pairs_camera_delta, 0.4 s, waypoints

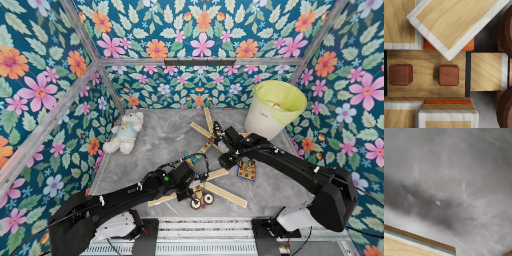R 167 169 719, -15 46 88, 79 -48 39, 52. L -11 291 689, 39 45 80, 31 76 -58, 36. Camera 799, 0 -62 -78

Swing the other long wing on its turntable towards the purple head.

R: position x=+0 y=+0 z=+0 | L: position x=-1 y=-1 z=-2 rotation rx=-0.1 ry=-0.3 rz=+0.2 grip=-1
